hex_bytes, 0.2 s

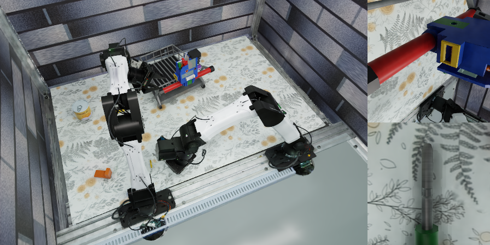R -27 936 470, -20 98 10, 68 7 73, 34. L -93 731 727, 76 59 29, 50 -81 31, 50. Camera 955, 0 81 59, 100 0 0

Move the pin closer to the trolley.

800800800800800800AB6800800800800800800787
